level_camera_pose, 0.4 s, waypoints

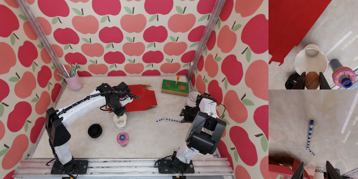R 297 771 399, -36 92 16, -9 14 -99, 37. L -96 692 400, 14 98 12, 67 0 -74, 22. Camera 861, -1 76 65, 100 2 0
R574693350464592516491514401037 L476673350514598512567500426022

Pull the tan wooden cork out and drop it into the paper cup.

R579696350469595510477503403036 L476674350513599511567500426012
